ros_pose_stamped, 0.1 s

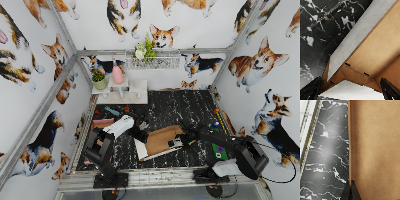R 166 -110 58, -11 43 -90, 96 27 1, 2. L 230 131 68, -13 -21 -97, -55 -80 24, 91. Camera -121 78 895, 65 -3 -76, -4 -100 0
right_pose: {position: {x: 0.1664, y: -0.1096, z: 0.0578}, orientation: {x: -0.589, y: -0.775, z: -0.143, w: 0.179}}
right_gripper: {position: 0.0025}
left_pose: {position: {x: 0.2304, y: 0.1312, z: 0.0685}, orientation: {x: 0.947, y: -0.296, z: -0.029, w: 0.119}}
left_gripper: {position: 0.0912}

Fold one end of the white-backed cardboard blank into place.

right_pose: {position: {x: 0.1683, y: -0.1276, z: 0.0442}, orientation: {x: -0.619, y: -0.764, z: -0.110, w: 0.142}}
right_gripper: {position: 0.0000}
left_pose: {position: {x: 0.2290, y: 0.1462, z: 0.0666}, orientation: {x: 0.983, y: -0.154, z: 0.002, w: 0.101}}
left_gripper: {position: 0.0914}
